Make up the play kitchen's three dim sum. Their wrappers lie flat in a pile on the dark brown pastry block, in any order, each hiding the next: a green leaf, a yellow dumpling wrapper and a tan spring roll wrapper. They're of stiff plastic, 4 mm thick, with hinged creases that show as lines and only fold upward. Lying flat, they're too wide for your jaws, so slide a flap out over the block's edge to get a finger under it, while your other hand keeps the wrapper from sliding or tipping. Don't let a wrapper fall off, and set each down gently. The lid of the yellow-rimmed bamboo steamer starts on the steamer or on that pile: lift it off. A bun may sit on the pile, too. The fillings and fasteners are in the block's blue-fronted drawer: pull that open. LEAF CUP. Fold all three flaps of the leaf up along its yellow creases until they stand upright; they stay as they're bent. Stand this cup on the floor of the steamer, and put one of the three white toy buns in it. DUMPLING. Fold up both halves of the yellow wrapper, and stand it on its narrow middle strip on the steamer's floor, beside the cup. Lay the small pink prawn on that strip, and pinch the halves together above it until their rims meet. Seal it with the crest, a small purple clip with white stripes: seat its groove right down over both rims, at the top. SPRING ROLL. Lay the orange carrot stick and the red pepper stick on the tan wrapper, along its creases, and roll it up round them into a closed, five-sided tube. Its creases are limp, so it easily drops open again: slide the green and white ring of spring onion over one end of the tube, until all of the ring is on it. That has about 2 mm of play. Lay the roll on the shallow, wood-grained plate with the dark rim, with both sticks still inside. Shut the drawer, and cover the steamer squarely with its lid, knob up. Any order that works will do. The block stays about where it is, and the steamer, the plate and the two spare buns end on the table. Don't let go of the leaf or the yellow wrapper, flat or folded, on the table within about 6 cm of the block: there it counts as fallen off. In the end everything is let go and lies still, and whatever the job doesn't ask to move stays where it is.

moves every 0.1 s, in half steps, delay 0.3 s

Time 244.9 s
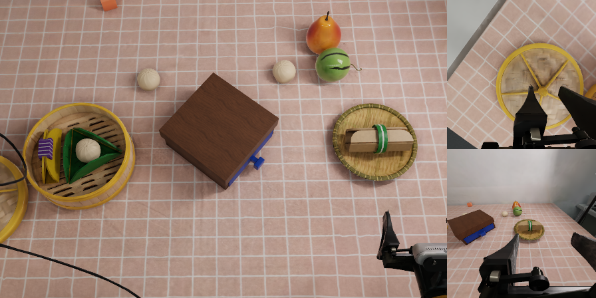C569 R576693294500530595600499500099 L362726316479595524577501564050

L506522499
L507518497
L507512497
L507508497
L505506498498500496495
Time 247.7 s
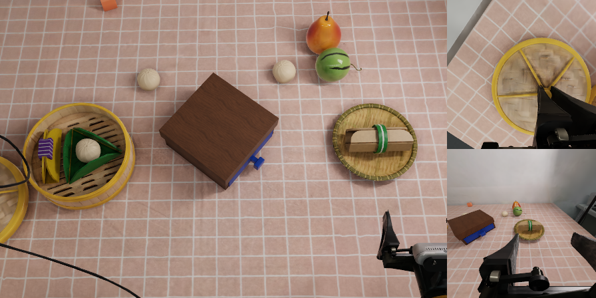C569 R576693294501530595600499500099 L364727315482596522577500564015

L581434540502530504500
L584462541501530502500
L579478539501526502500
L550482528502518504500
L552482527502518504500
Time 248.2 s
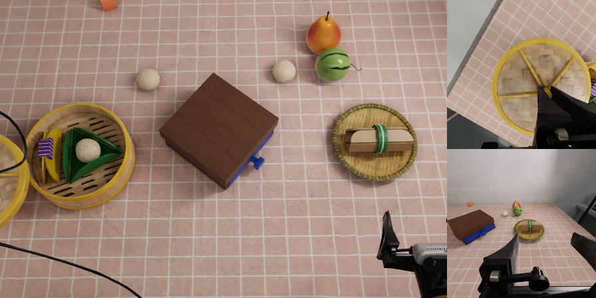C569 R576693294501530595600499500099 L374708319485595526584499554015

L559482530504522505500
L575482537504526505500
L552484527504518505500
L552482527504518505500
L558480531504520505500
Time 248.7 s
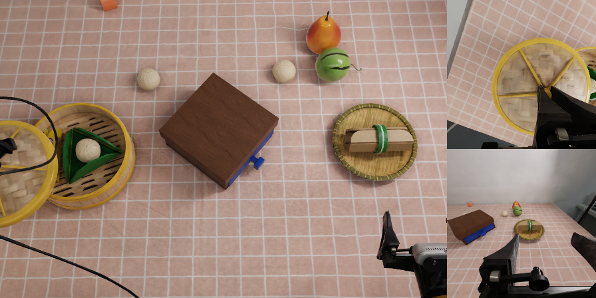C569 R576693294501530595600499500099 L388708325490596527592499540015

L572478538504526505500
L551478532504520505500
L552480534506518504500
L555484535504520505500
L562486536504520505500
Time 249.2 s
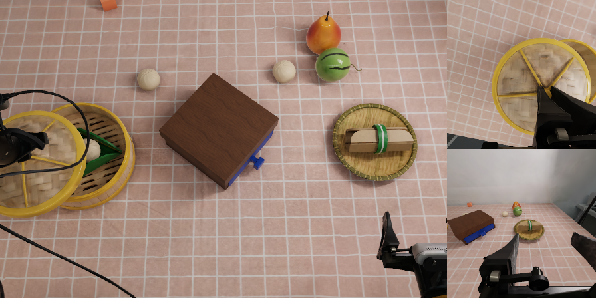C569 R576693294501530595600499500099 L401707330494596528597499525015

L551486530504516505500
L540492526505512502500
L532498523505510502500
L528500523505510502500
L523498523506508504500
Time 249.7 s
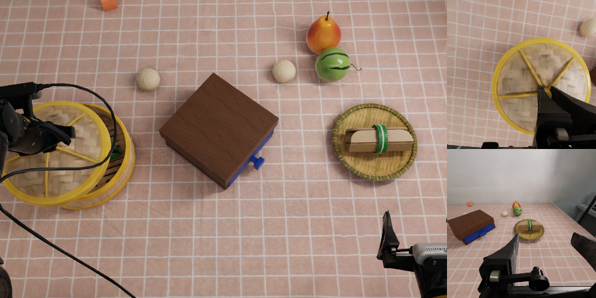C569 R576693294501530595600499500099 L413707335497596529599499513015

L513494520508506503500
L506498519508504503500
L501502517506502504500
L500508515505502502500
L501512513
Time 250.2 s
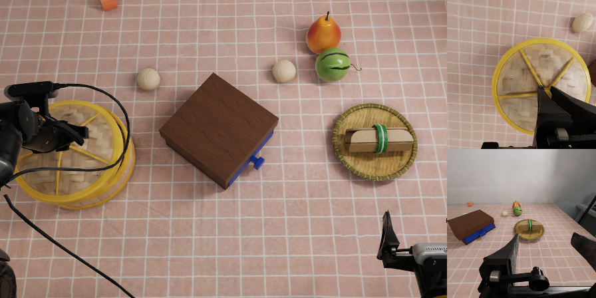C569 R576693294501530595600499500099 L418708336499596528600499508015

L501512513505502502500
L499504513506502504500
L499498513506502504500
L499494513506502504500
L499492513505502502500
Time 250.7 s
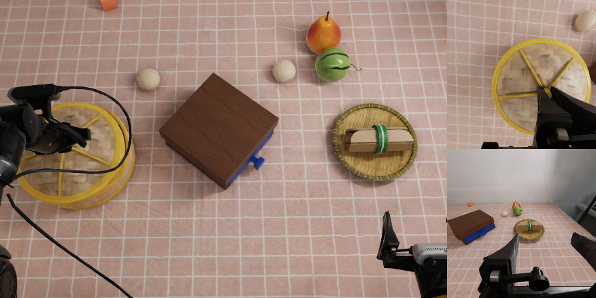C569 R576693294501530595600499500099 L418711336499596528600499507015

L499492513505502502500
L499492513505502502500
L499492512505500502500
L500492511
L499494507
L500494504
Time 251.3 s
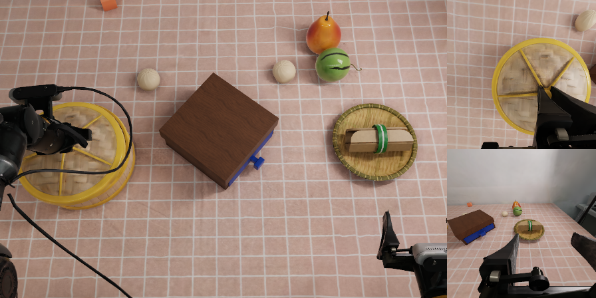C569 R576693294501530595600499500099 L418712337499596529600499507015

L499496503
hold
hold
hold
hold
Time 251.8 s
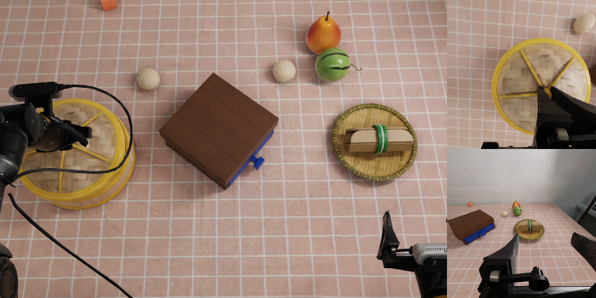C569 R576693294501530595600499500099 L418711338498595530600500507015

L502504504
L506506508
L506506508
L505504507
L502502504
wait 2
L500506500
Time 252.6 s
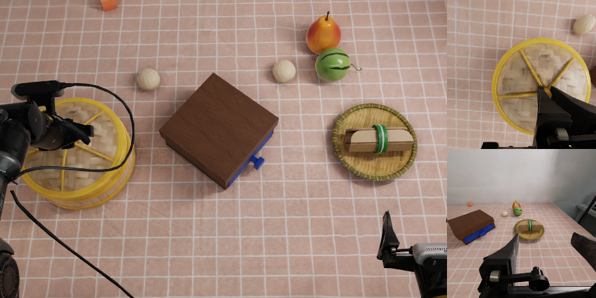C569 R576693294501530595600499500099 L419712339498595530600500507015

L502512499
L501516497
L502522495
L501526493
L501524493
L501518493
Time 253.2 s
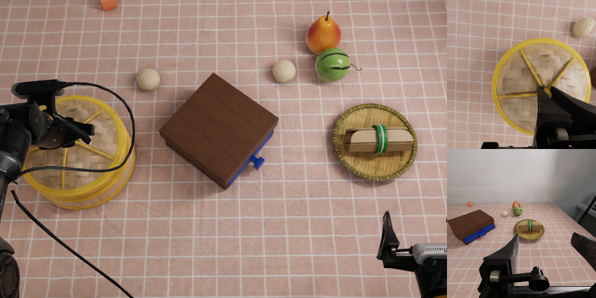C569 R576693294501530595600499500099 L419712340498595532600500507015

L500514491
L500514491497502499530
L500514491497502499530
L500512491497500499518
L499508494
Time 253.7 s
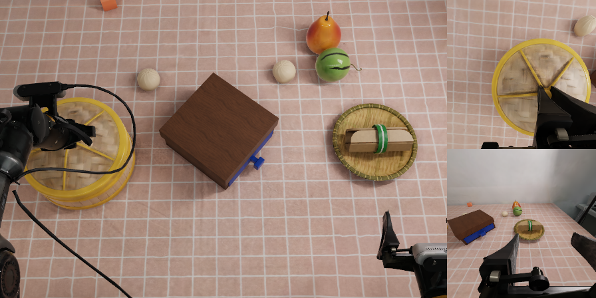C569 R576693294501530595600499500099 L419714340498595532600500507021

L500504496
hold
hold
hold
hold
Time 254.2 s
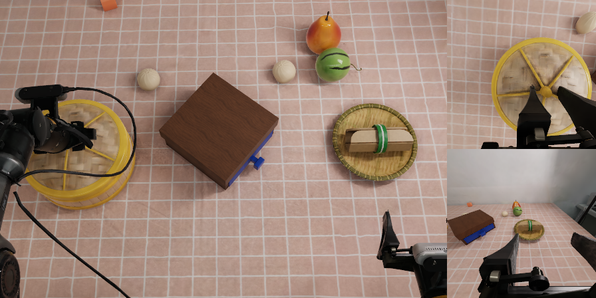C569 R576693294501530595600499500099 L419715339498595531600500507044

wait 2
L499500498498500501495
L500500500500500500495
L500500500500500500490
L502500499498502501490
L501500497498500501490
L501502497498500501490
L501502497498500501490
L501502497498502501490
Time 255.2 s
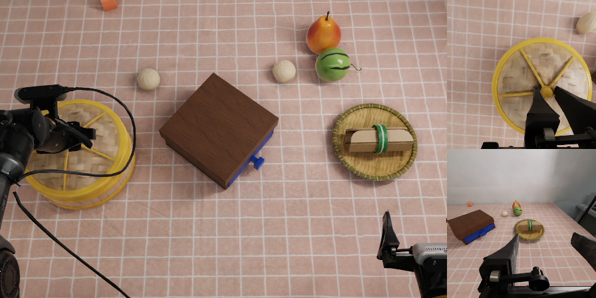C569 R576693294501530595600499500099 L419715339498595532600500507031

L501502497498500501490
L501504497498500501491
L501504497498500501492
L501504497497500499495
L501502497497500499495
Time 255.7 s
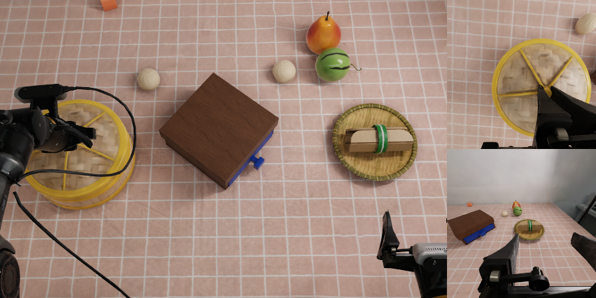C569 R576693294501530595600499500099 L419715340498595532600500507016

L501502497500500500505
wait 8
L500500496
L500498491
L501498493
L500498496
L499502494502500499500
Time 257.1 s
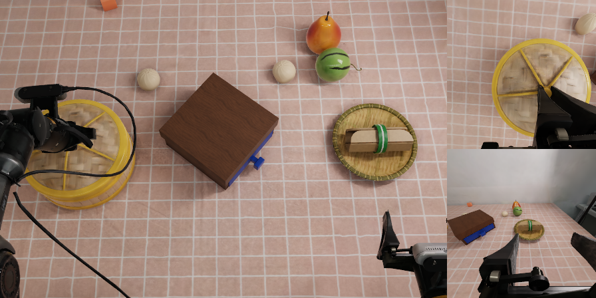C569 R576693294501530595600499500099 L419715340498595532600500507015

L501504493506500499500
L501504493
L499504494
L499504494498502501530
L499504494497502499530
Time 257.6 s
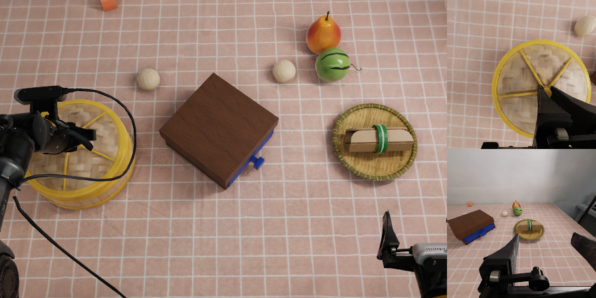C569 R576693294501530595600499500099 L419715339497593536600500507016

L498502495497500499518
L497500499
hold
hold
hold
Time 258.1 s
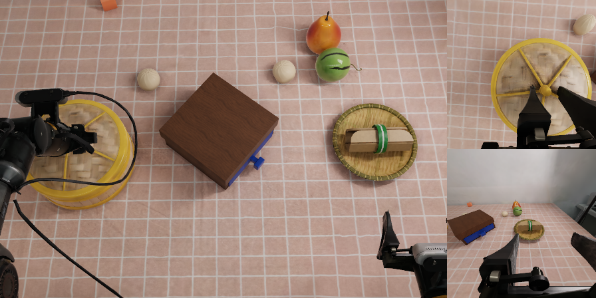C569 R576693294501530595600499500099 L419715339497593536600500506044

hold
hold
hold
hold
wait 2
L498498505
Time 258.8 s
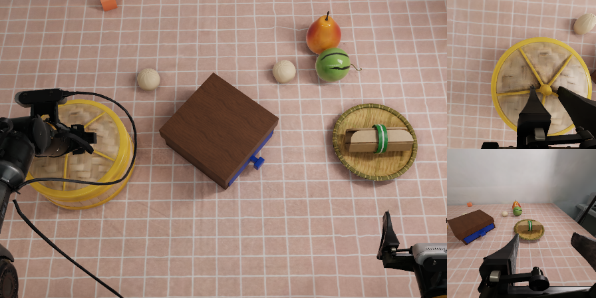C569 R576693294501530595600499500099 L419715338498594535600500506044

L496496511
L498496510500500500495
L498496510501502502495
L500496509503502501490
L500496509504502500490
L500498509504502500490
L500498509503502501490
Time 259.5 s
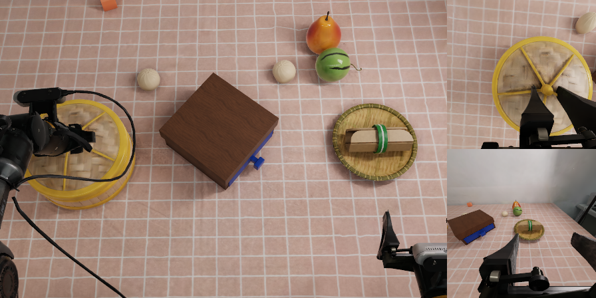C569 R576693294501530595600499500099 L419715338498594533600500507038

L501500506503502501490
L500500504503500501490
L500500504501500502490
L500500504501500502491
L499502503501500502492
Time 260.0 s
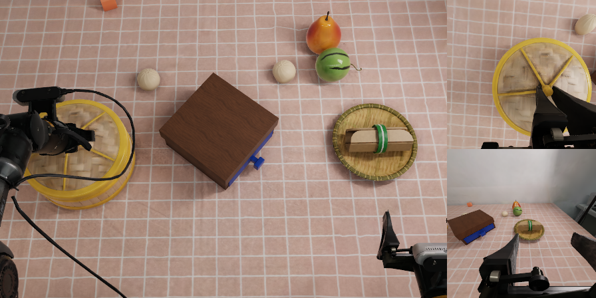C569 R576693294501530595600499500099 L419715339498594534600500507020

L499502503501500502495
L499502503501500502495
L499502503501500502505
hold
hold
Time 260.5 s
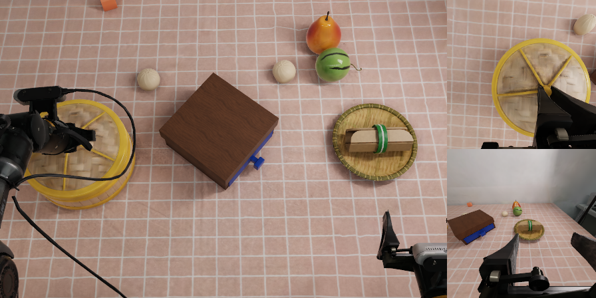C569 R576693294501530595600499500099 L419715339498594534600500506015

hold
hold
L500492500
L500484500
L499486494504500500500
